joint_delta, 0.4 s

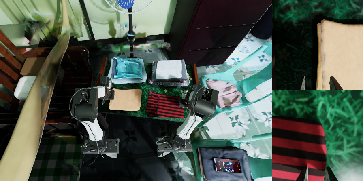R joints -26 108 42 -11 -6 -23, 287 -340 21, 25 0 -97, -4 -100 -1, 28. L joints -3 104 48 -14 1 1, 351 199 63, 33 -3 -94, -8 -100 1, 37. Camera -139 17 1029, 48 -2 -88, -3 -100 0

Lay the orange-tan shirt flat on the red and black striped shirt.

R503475519480499504501 L500500500500500500501
